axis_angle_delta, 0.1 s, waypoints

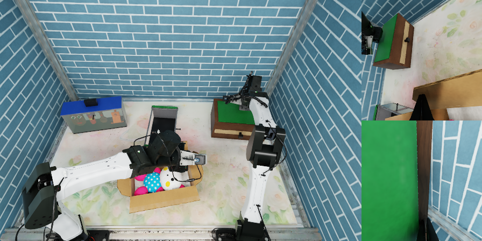R 615 -396 142, 68 -7 -73, 73 -6 68, 0. L 247 -113 211, 39 -72 -57, -81 2 -58, 0. Camera -132 -48 875, 64 -2 -77, -1 -100 2

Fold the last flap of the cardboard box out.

right position: 0.0 0.0 0.0; rotation: 0.27 0.07 0.96 0.3
left position: 0.1 -0.5 0.0; rotation: -0.47 -0.13 0.87 1.0
